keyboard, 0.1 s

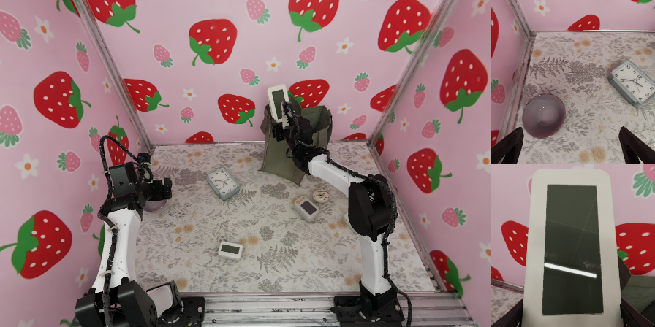R 130 594 733, -20 7 98, 97 -12 20, 71. L -322 656 472, 0 65 76, 100 0 0, 95. Camera 886, -2 76 65, 100 2 0

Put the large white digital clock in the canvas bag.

R> d4 f3 w11 l1 x41
